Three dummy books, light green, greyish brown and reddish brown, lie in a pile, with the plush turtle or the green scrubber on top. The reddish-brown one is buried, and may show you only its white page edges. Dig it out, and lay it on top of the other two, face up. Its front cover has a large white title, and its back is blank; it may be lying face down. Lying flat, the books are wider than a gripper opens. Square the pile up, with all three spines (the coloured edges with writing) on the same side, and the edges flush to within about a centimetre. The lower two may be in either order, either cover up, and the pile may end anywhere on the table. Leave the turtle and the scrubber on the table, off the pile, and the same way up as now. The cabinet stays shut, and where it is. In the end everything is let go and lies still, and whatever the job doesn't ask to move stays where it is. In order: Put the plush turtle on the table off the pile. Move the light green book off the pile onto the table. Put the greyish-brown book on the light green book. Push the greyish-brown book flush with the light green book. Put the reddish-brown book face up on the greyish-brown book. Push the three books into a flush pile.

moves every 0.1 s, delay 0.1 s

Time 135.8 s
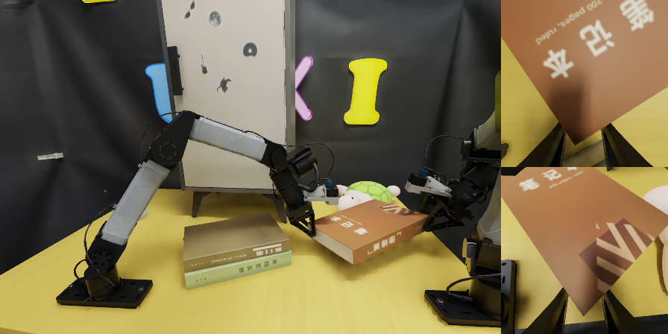C514 R612584389440578519531500595046 L541588395545589489484496401046

R472471502505501514500 L528434491501505480500
R464463500504501515500 L520429490500506480500
R466465501505501514500 L521431491501506480500
R455472500504500515500 L511440493501506480500
R443478497502499517500 L500452494500507481500
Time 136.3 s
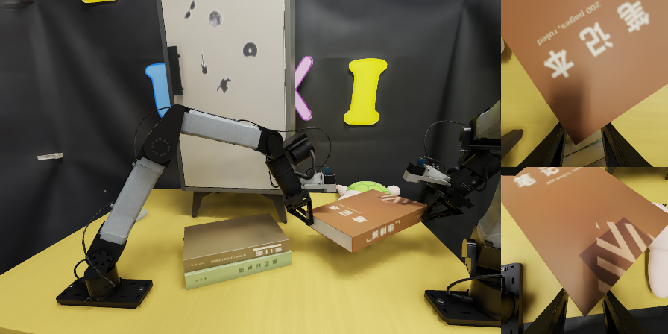C514 R609578390442579521531497595046 L538580395547588490484497401045

R442481494501499518500 L499460493499507483500
R439482490499500520500 L497464493500508483500
R435483489498500521500 L494468493500508483500
R437483487497500521500 L497468493499508484500
R436482485496499521500 L496468492499509484500
